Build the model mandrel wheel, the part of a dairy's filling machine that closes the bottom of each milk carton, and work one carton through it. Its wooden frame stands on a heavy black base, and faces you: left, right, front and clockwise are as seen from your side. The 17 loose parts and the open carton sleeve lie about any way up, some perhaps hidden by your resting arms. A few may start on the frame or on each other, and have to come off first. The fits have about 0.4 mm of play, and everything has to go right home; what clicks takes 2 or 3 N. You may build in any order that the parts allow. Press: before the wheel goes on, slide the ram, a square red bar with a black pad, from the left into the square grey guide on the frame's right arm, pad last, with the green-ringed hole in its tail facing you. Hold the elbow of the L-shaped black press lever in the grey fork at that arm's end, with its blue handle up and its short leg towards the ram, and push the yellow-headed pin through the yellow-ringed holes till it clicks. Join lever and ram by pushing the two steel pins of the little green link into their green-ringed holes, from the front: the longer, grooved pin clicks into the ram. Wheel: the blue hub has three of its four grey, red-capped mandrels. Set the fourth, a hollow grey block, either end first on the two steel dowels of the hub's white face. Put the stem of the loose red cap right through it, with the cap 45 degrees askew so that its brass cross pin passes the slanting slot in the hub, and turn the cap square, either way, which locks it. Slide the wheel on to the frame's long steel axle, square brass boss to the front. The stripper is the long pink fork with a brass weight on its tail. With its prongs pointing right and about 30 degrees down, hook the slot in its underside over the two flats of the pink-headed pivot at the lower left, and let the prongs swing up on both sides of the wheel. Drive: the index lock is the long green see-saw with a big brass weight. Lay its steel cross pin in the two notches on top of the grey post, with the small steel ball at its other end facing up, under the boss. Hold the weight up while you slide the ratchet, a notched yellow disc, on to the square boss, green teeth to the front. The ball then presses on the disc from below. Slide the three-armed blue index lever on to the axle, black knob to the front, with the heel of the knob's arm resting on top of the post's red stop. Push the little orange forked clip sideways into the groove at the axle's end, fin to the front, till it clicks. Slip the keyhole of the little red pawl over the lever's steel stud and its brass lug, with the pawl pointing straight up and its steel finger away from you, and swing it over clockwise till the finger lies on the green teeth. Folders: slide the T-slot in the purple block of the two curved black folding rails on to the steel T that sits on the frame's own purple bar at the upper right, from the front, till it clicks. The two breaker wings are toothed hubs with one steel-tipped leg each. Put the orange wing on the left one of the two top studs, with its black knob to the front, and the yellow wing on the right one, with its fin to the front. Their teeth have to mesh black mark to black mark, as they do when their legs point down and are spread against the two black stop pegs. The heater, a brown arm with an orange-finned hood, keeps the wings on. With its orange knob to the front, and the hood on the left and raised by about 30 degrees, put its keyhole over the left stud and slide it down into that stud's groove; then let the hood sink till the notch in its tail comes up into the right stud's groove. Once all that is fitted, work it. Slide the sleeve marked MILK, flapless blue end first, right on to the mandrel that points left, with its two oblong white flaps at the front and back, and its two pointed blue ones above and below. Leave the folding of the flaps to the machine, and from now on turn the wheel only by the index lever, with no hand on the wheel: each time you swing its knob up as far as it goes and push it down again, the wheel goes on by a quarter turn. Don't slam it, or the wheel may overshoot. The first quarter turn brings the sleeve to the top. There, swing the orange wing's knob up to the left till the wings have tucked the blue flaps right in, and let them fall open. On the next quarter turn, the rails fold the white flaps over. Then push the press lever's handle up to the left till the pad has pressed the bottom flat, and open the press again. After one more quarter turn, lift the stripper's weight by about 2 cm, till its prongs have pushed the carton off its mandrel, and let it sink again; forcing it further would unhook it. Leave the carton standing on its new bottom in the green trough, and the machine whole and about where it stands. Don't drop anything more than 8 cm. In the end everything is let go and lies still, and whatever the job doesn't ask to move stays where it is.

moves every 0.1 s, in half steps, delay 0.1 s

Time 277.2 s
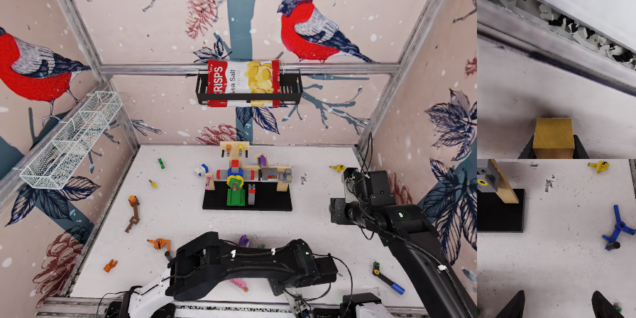C547 R568650343504581559600499495059 L522699309490596524408500462030

L500498500500500500489
L500498500500498500489
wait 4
L496490500500500502490
L492480500500500504490
L491454490502498504490
L491430482
L503402486513486487490
